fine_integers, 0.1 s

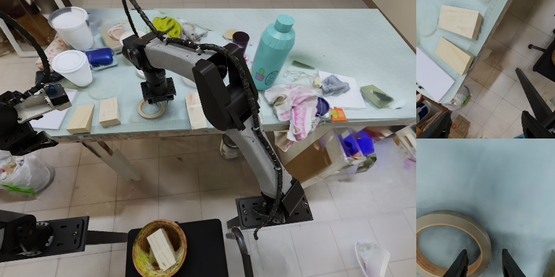R 393 0 22, 11 2 -99, 17 -99 0, 39. L 220 249 171, 29 -9 -95, -85 -49 -22, 76. Camera -43 -80 580, 45 -10 -89, -12 -99 6
39311,43,2205,-31141,-2620,-1768,3909,21984,24868,17095,-26053,15480,-4596,7576

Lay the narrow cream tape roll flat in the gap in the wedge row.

39061,116,4393,-31229,-2623,-1590,4036,22140,25139,17786,-25906,15244,-4865,7622
